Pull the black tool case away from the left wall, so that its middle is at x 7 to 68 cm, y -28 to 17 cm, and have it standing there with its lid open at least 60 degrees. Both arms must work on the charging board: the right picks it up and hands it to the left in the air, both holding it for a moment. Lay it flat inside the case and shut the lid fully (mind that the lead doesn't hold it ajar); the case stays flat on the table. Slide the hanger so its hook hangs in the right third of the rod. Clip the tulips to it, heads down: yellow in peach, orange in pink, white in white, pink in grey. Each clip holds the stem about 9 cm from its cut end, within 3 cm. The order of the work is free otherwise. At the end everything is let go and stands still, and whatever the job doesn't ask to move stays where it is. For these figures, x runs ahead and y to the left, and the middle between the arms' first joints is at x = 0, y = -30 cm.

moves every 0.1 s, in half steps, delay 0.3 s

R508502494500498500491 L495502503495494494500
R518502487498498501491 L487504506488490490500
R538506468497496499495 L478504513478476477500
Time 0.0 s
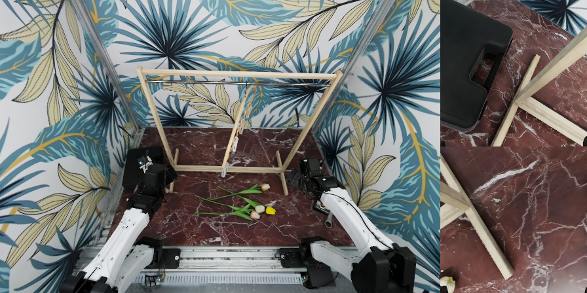C552 R602686351522584549583511445093 L444674356479555580583467545094

R553504454497492499500 L467494523471464468500
R561508439496488497500 L464492527466454459500
R559510435496484495500 L465502519461448452500
R552516430493482495500 L468514507456444451500
R545520429492480493500 L469518500454442451500
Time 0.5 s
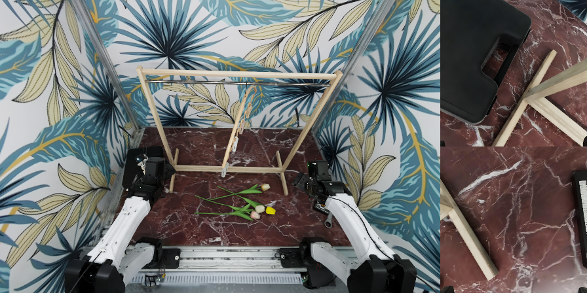C552 R609687346522584549582511443084 L441676359475568569574467559094

R537520430494480492500 L466520494454440451500
R531522431494480492500 L464520491454438451500
R526522436495480489500 L471520487452434452500
R522522440495482489500 L480520487453434454500
R515526459496482491500 L498524487451436459500
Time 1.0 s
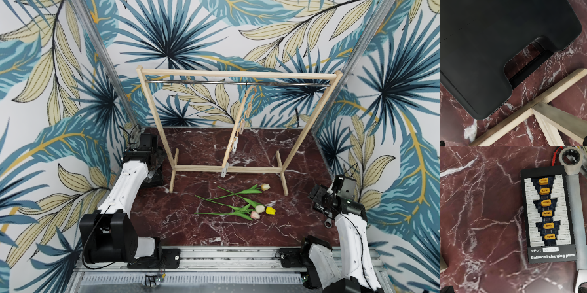C552 R623689332526583549582508443084 L433677365478589540538470588094

R510530475498482492500 L513528485449438465500
R504536498498484496500 L520540481455450473500
R505534515501486497500 L520548477463460480500
R508520525505490496500 L515544472474474488500
R510512524505492496500 L510534479483484493500
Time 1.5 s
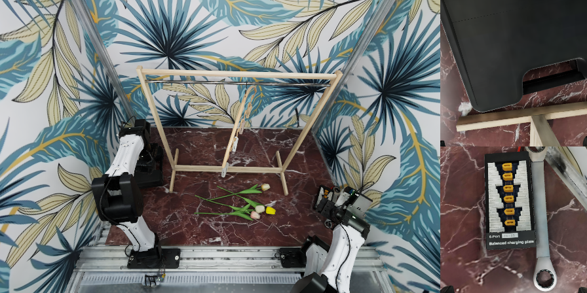C552 R629694322530583548584501445084 L429682370491599510496490599094

R507502519506494495500 L505520484489492496500
R504496513505494496500 L504516485489494496500
R501496511504494498500 L504514485490496498500
R497498508 L502512486490498498500
R497500508 L502512486490498498500
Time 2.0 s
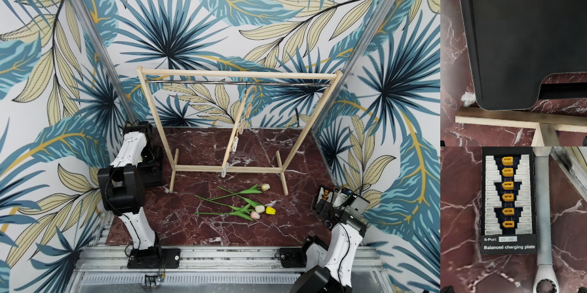C552 R630698324529582548585501448084 L431687369497600500483500599094

R499498507 L502512486490498498500
R499498507 L502512486490498498500
R496498506 L502512486490498498500
R496498506 L502512486490500498500
R498498505 L502512486490500498500
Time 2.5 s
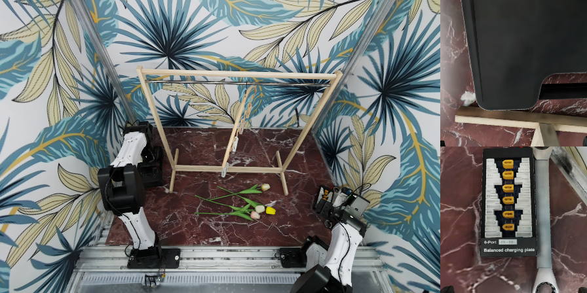C552 R631698324529582549586500448084 L431688369497600500482500598094

R498498505 L502512486490500498500
R498498505 L502510486490500498500
R498498505 L502508486493500499500
R498498505 L502508486493500499500
R498498505 L502508486493500499500
R497498504 L501506488493500499500
R497498504 L502504490493500499500
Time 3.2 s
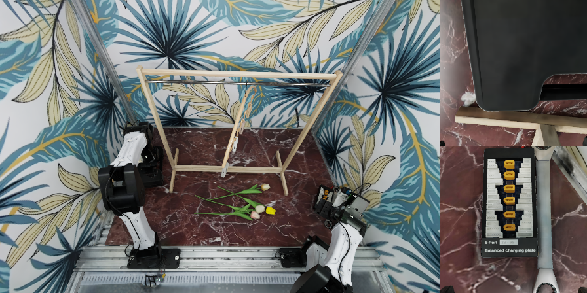C552 R631698324529582549586500449084 L431688368497600499482501598094

L502504490493500499500
L502504490493500499500
L502504490495500498500
L500504491
L501502493
L501502493
L501502493
L499502494
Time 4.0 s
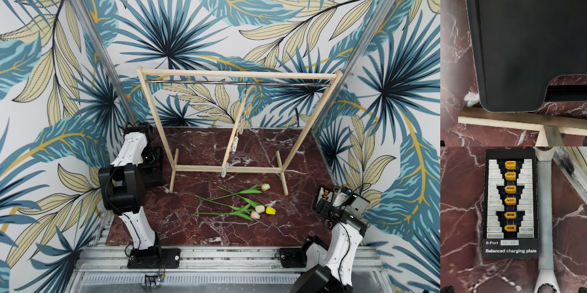C552 R631698324529582550586501449084 L431689368498600498482502598094

L499502494
L499502494
L500502496
L500502496
L500502496
L500502496
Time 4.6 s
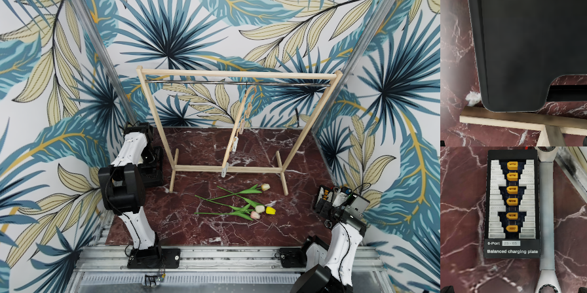C552 R630698325528582550587501450084 L431689367498600497482503598094

L500502496
L498502496
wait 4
R513500514506504495500 L498508510503498501500
R525498528513506489500 L496518520508498503500
R526522534511504490500 L496538520507496501500
R522546536506506495500 L495554518505496502500
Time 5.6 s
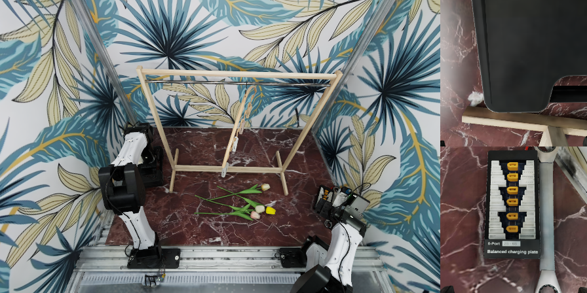C552 R630698325528581551587501450084 L431689367498600496482504598094

R519560531502506499500 L496560515
R519556531502506499500 L496560515
R522528523505508496500 L496538515505498502500
R523520524508508494500 L495532516506498504500
R523518524508508494500 L495530513505498502500
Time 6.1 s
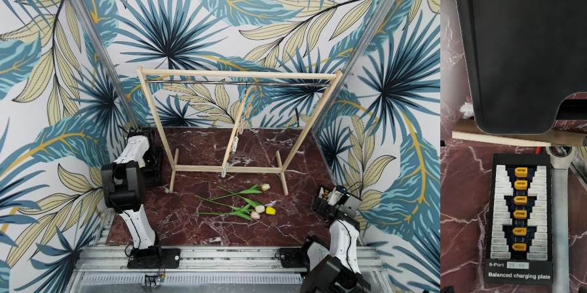C552 R631706330528580553588501452084 L431698367498600495481505598094

R520518519505506497500 L495528507
R515522513502506499500 L495526504
R512520507500506500500 L495520504
R512520505500506500500 L495516504
R508522503498506501500 L495514503501498502500
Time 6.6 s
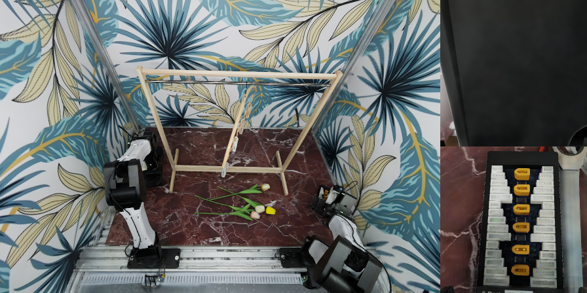C552 R634712334528580553588501452084 L431704367499600495481505598094

R506518499498506501500 L495510504
R503516496496506502500 L495510503
R504518494496506502500 L495512503
R501524493494506505500 L495512503
R503522492495506503500 L496512502
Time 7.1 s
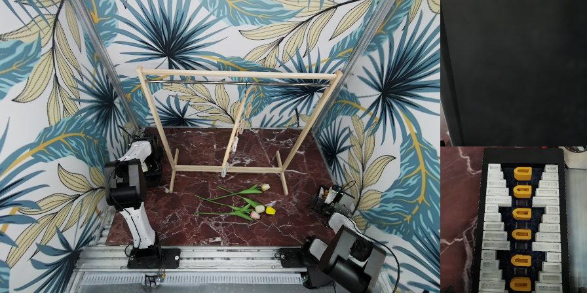C552 R635715336528580553588501452084 L431706367499600495481505598094

R500518491495506503491 L496512502501498502491
R497518486494506505491 L495512503501498502491
R496518487494506505482 L496512500501498502482
R496518487494506505482 L496512497498498501482
R496516487494506505482 L496512495498498501482
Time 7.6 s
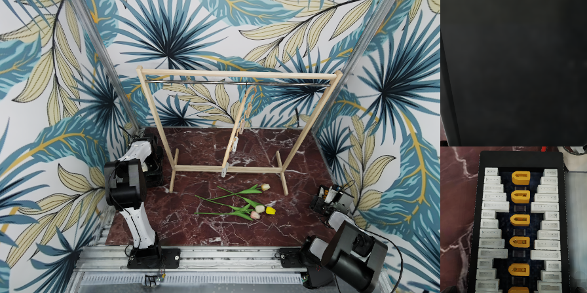C552 R636716337529580553588500452078 L431706368498600496481504598088

R497516486494506505482 L496512497498498501482
R497516484494506505491 L496512497498498501491
R495516485494506505491 L496512497498498501491
R495516485494506505491 L496512497498498501491
R497516486494506505490 L496512497
